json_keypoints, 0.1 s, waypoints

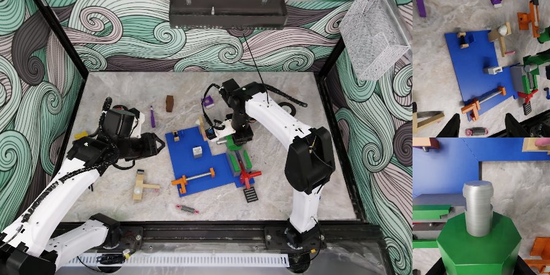R 329 -116 119, 0 0 -100, 96 27 1, 58. L 252 155 201, 43 -45 -78, 0 -87 50, 51. Camera -90 0 890, 48 -1 -88, 0 -100 1
{"right": {"points": [328.6, -116.1, 239.2, 291.7, -126.3, 119.0, 366.6, -104.9, 119.4]}, "left": {"points": [200.1, 209.1, 294.9, 251.6, 124.8, 218.2, 251.4, 186.1, 183.2]}}

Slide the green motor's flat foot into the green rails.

{"right": {"points": [324.9, -120.2, 233.3, 307.4, -124.6, 113.3, 342.6, -114.9, 113.4]}, "left": {"points": [200.3, 208.8, 295.8, 251.0, 124.0, 219.1, 251.2, 185.6, 183.9]}}
